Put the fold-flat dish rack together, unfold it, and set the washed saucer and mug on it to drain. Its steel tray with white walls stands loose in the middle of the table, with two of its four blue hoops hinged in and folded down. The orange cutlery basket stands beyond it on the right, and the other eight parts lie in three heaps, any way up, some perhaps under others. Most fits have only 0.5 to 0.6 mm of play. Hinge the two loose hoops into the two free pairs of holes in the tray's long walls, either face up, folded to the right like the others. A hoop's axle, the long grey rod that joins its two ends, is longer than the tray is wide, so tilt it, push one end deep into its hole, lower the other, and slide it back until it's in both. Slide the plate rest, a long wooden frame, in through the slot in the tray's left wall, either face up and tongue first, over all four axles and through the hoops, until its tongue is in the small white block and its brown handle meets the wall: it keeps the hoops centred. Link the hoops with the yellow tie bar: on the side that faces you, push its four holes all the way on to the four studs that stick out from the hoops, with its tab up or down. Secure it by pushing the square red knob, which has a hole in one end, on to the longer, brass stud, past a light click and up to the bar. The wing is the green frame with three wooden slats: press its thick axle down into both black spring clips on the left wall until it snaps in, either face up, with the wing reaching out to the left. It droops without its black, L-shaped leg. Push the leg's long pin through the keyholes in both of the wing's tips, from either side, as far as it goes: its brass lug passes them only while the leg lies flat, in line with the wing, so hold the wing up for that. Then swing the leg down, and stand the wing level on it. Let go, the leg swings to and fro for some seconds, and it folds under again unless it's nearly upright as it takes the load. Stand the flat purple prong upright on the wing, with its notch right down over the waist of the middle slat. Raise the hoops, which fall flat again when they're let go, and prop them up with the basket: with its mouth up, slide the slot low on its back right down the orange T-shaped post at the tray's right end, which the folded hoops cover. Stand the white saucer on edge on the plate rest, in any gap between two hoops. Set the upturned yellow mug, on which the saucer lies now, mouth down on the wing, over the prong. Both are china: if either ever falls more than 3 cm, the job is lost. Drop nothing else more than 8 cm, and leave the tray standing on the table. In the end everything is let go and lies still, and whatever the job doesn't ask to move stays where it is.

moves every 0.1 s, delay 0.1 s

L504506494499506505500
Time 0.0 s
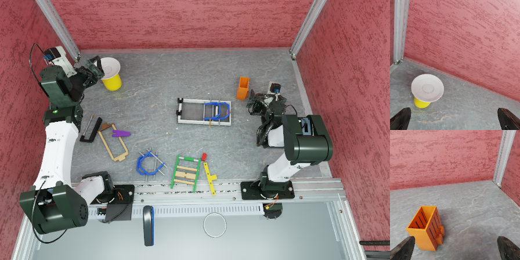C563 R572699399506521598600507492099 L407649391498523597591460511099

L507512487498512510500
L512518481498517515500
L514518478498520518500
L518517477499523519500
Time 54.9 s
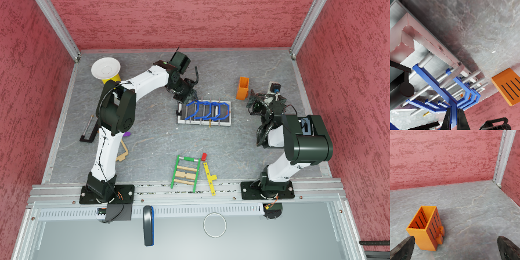C563 R572699399506521598600507493099 L501714397553585501555464575006

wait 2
L501498499
L500498499
L500498499
L502497496
L503497493500501500495
L503497493
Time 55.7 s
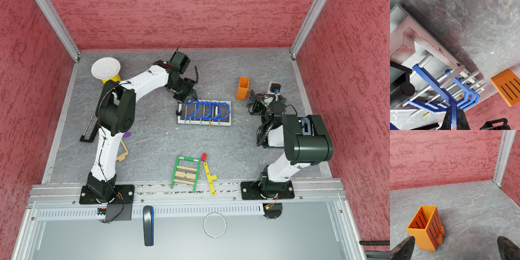C563 R572699399506521598600507493099 L500714398553585502555463575006

L502499491
L501501490
L501503491
L502502494
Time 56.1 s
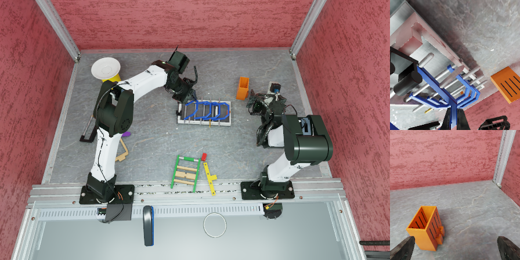C563 R572699399506521598600507493099 L500713396553585502555464575006

L504502497
L504502497
L504502497
L504502497
L503502497
L503502497
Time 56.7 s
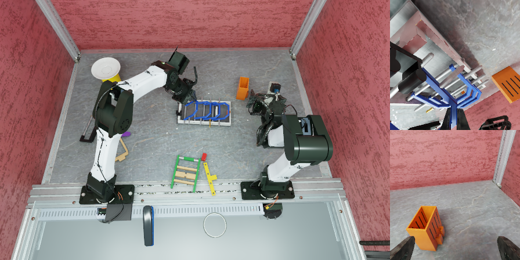C563 R572699399506521598600507493099 L500713395553585502556464575006

L502501499
hold
hold
hold
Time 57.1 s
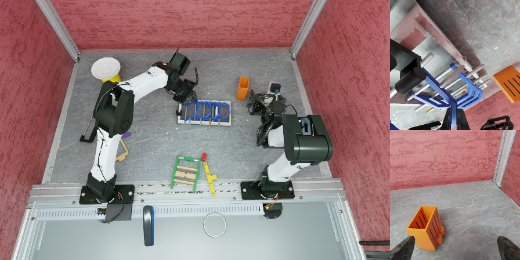C563 R572699399506521598600507493099 L500713395553585502556464575006

L499500502
L497500504
L498500504
L498500504
L499500504
L499500505
L500501505
L500501505
L500502505
L500503505
L500504505
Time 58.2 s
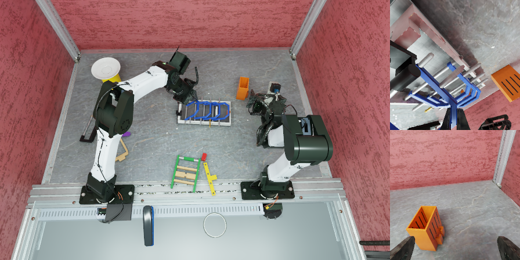C563 R572699399506521598600507493099 L501712396554584503555462574006

L499506504
L498509503
L498510503
L497511503
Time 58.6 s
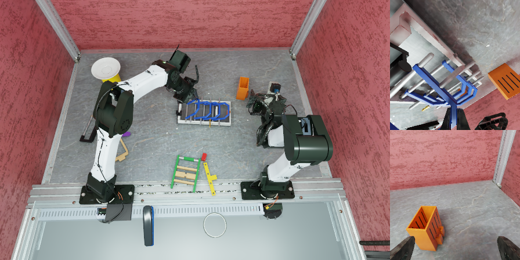C563 R572699399506521598600507493099 L501711397554584504555461574006

L497511503
L497512502
L497513501
L497513501
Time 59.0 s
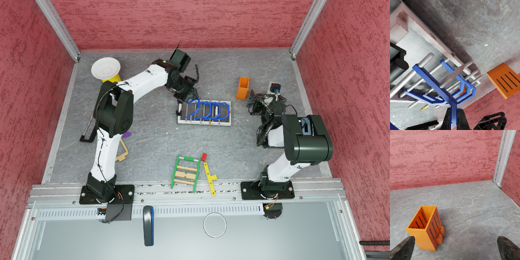C563 R572699399506521598600507493099 L502711397554584504555461574006

L497511501
L497507500
hold
L501498500
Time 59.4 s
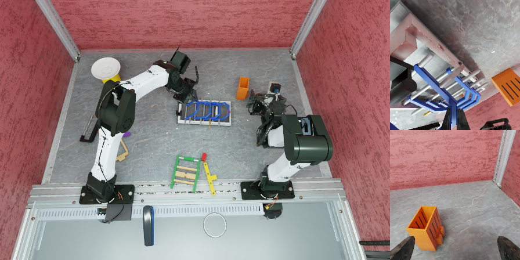C563 R572699399506521598600507493099 L500714397553585502556464575006

L502498500
L502498500
hold
hold
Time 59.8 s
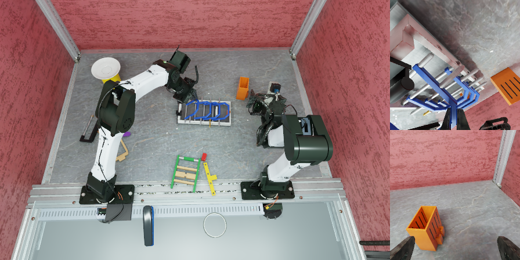C563 R572699399506521598600507493099 L501713397553585502556463574006

hold
L500501500
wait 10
L500500501
L500501502501500501495
L500501502
L499501502
L499501502
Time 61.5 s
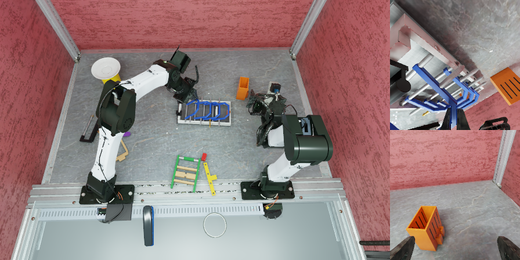C563 R572699399506521598600507493099 L501714398553585502556463574006

L499502503
L499502503
L499502503
L499502503
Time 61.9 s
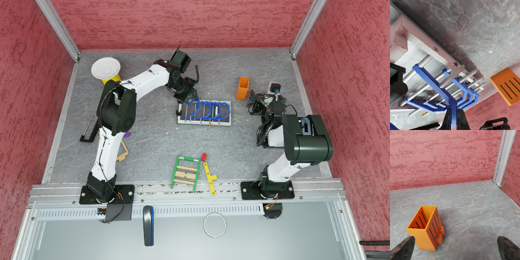C563 R572699399506521598600507493099 L501714398553585501556464574006

L499501504
L499501504
L499500505
L499500505
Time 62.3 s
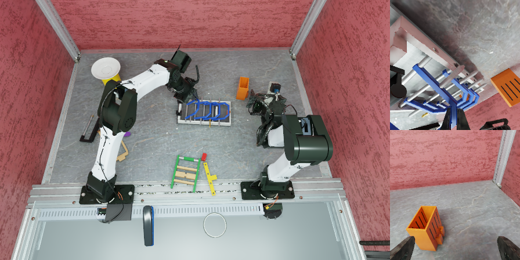C563 R572699399506521598600507493099 L501714398553585501556464574006

L499500505
L499500504
L499500504
L499500504
L499500504
L499500504
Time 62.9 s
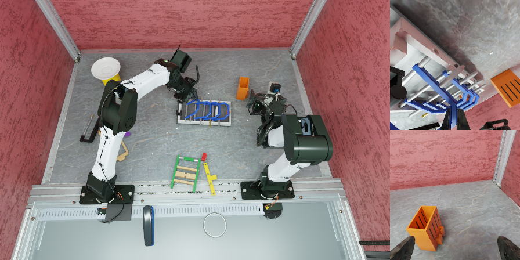C563 R572699399506521598600507493099 L501714399552585501556464574006

L500500503
hold
hold
hold
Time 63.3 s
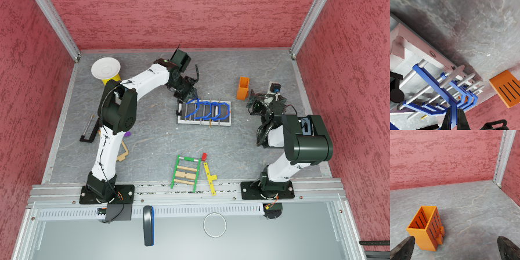C563 R572699399506521598600507493099 L501714400552585502556463574006

hold
L500500500500500501495
L500501501
L500501502
L500501501500500502495
L500501501
L500501501
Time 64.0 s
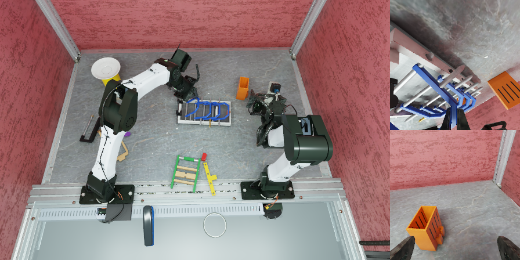C563 R572699399506521598600507493099 L501715401552586504556463574006

hold
L500501499
L497502500499500503495
L494504501500500505495
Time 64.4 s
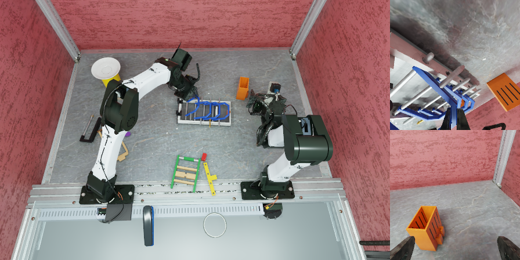C563 R572699399506521598600507493099 L501715402551586504557463574006

L496505498501500508495
L499506496502501510495
L500507496503501512495
L498507498504501514495
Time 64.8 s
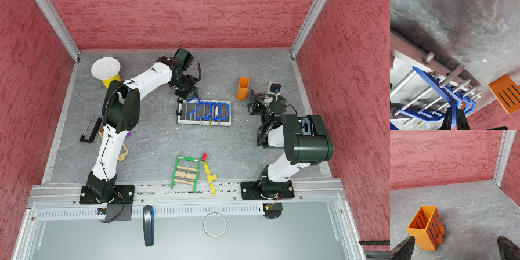C563 R572699399506521598600507493099 L502715402546588504559466573006

L498507498504501513495
L498506498505500513495
L498506498505500512495
L498506498505500512495
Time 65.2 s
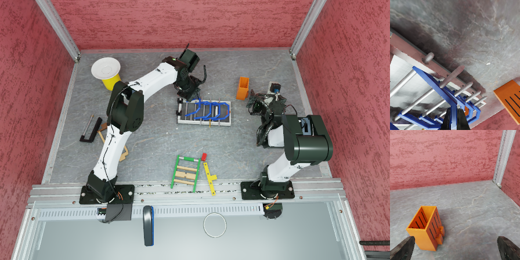C563 R572699399506521598600507493099 L502717402537593507563469571006

L498506499504500512495
L498506499504499512495
L498505498504499512495
L497505498504499512495
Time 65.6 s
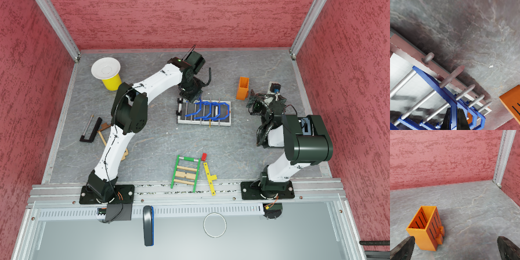C563 R572699399506521598600507493099 L503718401528595510566473570006

L500504498504499510495
L502503498503500508495
L503502498503500506495
L502501499502499504495
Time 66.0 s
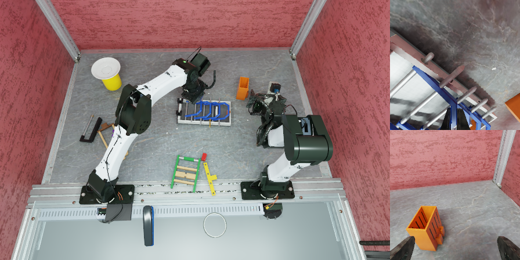C563 R572699399506521598600507493099 L504719401522597512569476569006

hold
hold
hold
hold
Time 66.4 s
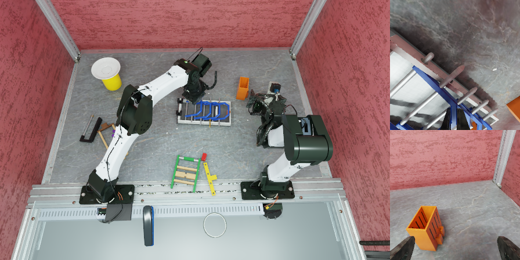C563 R572699399506521598600507493099 L504719401520597513569477569006

hold
hold
hold
hold
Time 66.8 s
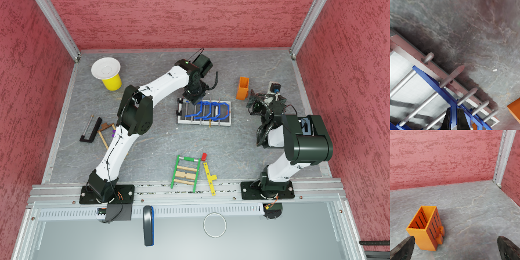C563 R572699399506521598600507493099 L504720401518597514569477569006

hold
L501499499500500499509
L501499498
L501499498
L501500497
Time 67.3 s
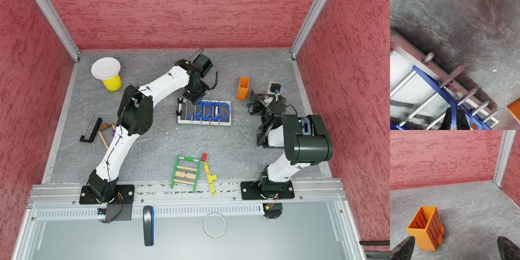C563 R572699399506521598600507493099 L504720401518597514569477569006

L501500496
L500499496500501500500
L500499496
L500498495
L500498495
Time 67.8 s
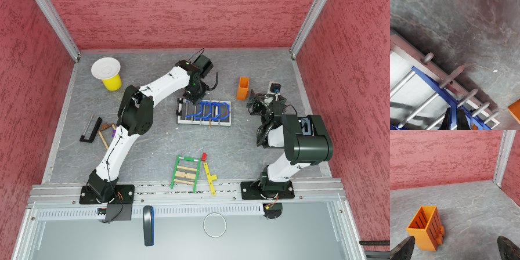C563 R572699399506521598600507493099 L504720401518597514569477569006

L500498494
L500498494
L499498493
L500498492
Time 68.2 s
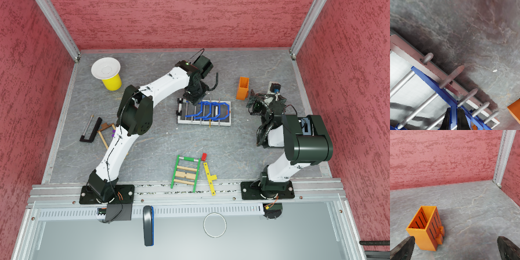C563 R572699399506521598600507493099 L504720401518597515569476569006

L499498492498501501500
L499498492
L499498492
L499498492
L499498492
L500498493
L500498494
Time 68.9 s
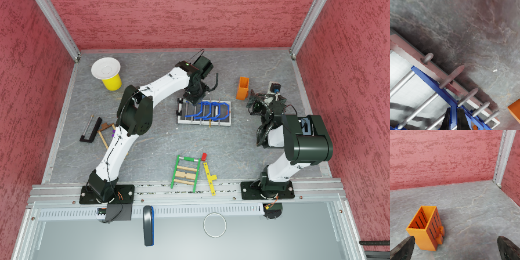C563 R572699399506521598600507493099 L504720401518597516569476568006

L500498494
L500498495
L500498495
L500498496
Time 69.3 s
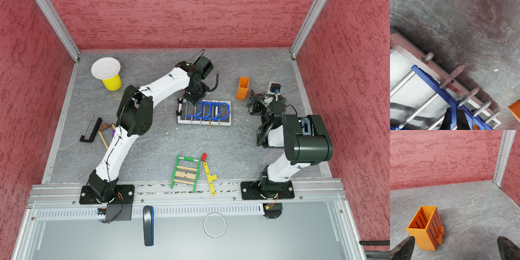C563 R572699399506521598600507493099 L504720400517597515569477568006

L500498497
hold
L501498504
L501498505
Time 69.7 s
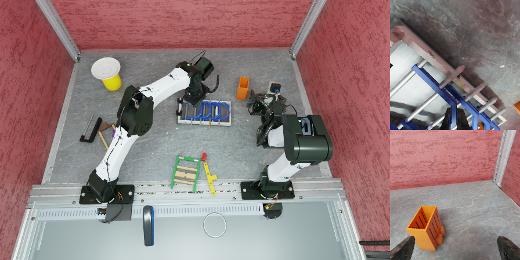C563 R572699399506521598600507493099 L504720398516598513570479568006

L501498505
L501498505
L500498506
L499498506501499498500
L499498505
L499498504
L499499503500500497500
L498499503
L498499503
L499499504
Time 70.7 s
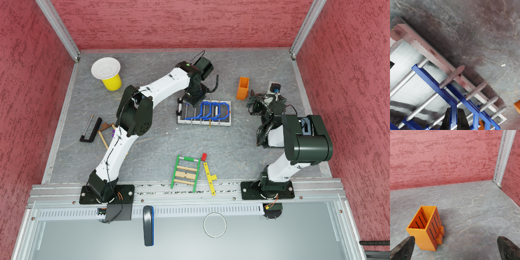C563 R572699399506521598600507493099 L504720398518598512570479568006

L499499504
L499499504
L500499504
L500500503
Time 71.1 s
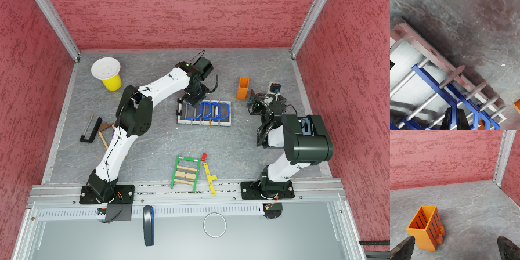C563 R572699399506521598600507493099 L504720398518598512570479569006

L500500503
L501500503
L501500503
L501500503
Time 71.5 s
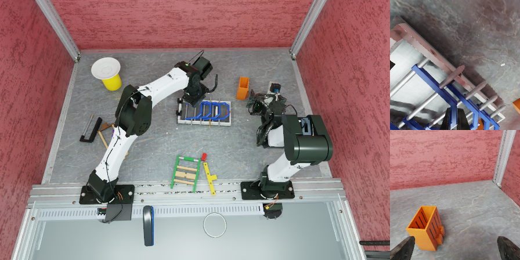C563 R572699399506521598600507493099 L504720398519597512569478569006

L501500503
L501500503
L501500503
L501500502
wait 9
L500500501500500500516
L500500501500500500516
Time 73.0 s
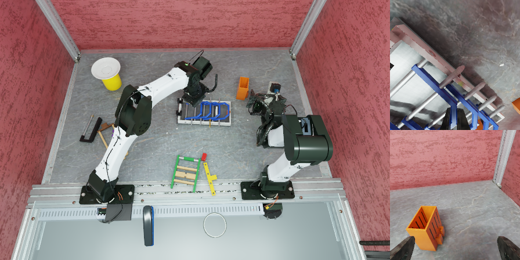C563 R572699399506521598600507493099 L504720398520597513569477568012

L499501500499500501510
L496504496497499502500
L495505495497499503500
L494507494497499503500
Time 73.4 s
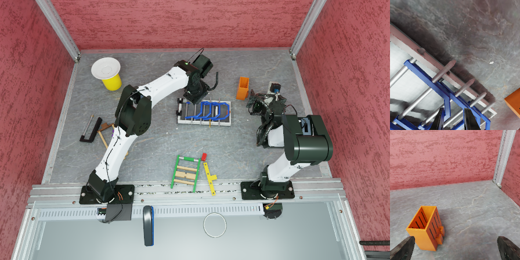C563 R572699399506521598600507493099 L505718400522596515569474567022

L492493494497499503500
L490477495498498502500
L479474490497495502500
L467476486497491502500
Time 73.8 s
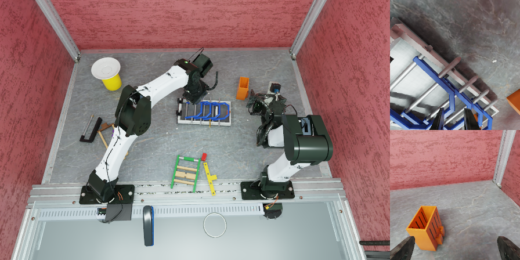C563 R572699399506521598600507493099 L504715398521597513570476568022

L465481486497491503500
L461485486497489502500
L461490488498487501500
L459497486498487502500
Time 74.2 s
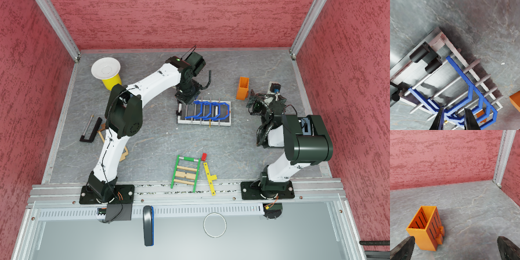C563 R572699399506521598600507493099 L495712393517598510565481573022

L459496488499486502500
L460494490500485501500
L460494491501485501500
L458494490501485501500
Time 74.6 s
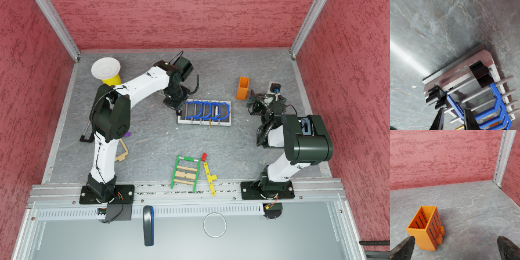C563 R572699399506521598600507493099 L482713387513599506557487581022

L457495490501485502500
L458497489500486502500
L457498488500485502523
L456499487499485503523
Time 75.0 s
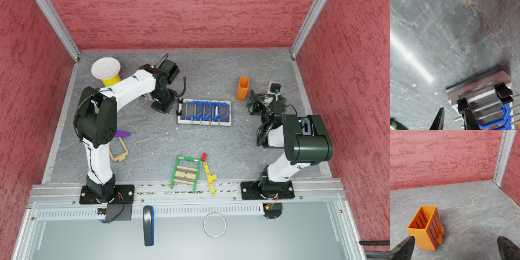C563 R572699399506521598600507493099 L468712381511599506544490589032

L457498486499486503512
L457498486499486503500
L456499484498486504500
L456500483498486504500
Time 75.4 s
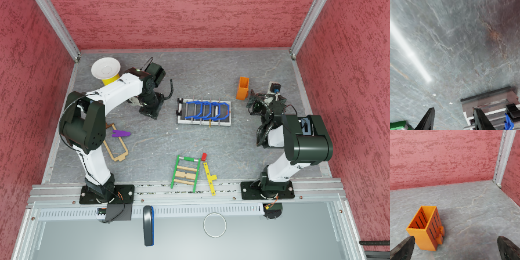C563 R572699399506521598600507493099 L456712376509600504533493594044

L455501482498486504500
L453502479497486504500
L455501480497486504500
L455501480497486504500
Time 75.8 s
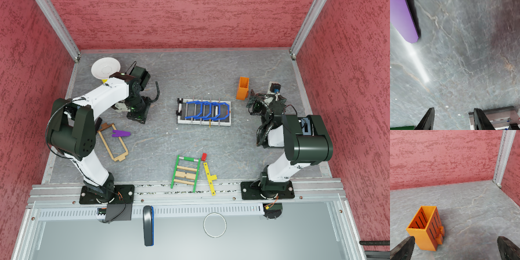C563 R572699399506521598600507493099 L444713372507600503521496598044

L457502479496487505500
L460502479496489505500
L468502482496492504500
L474505483496494504500
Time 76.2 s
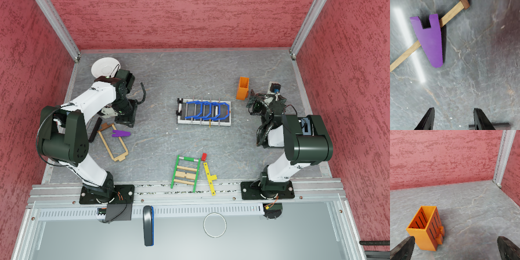C563 R572699399506521598600507493099 L432713368505600502507498600044

L479508484496495504500
L481510485496496504500
L483509487498496503500
L485507490499497503500
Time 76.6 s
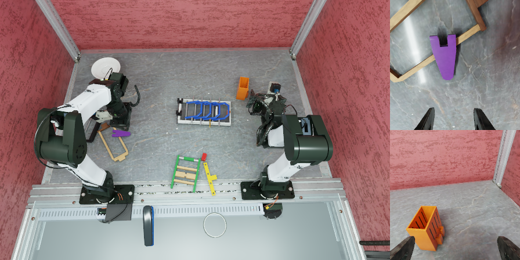C563 R572699399506521598600507493099 L427715364504600498503502600044

L486506492500498503500
L487505494500498503500
L487506493500498502500
L488505493499498502500
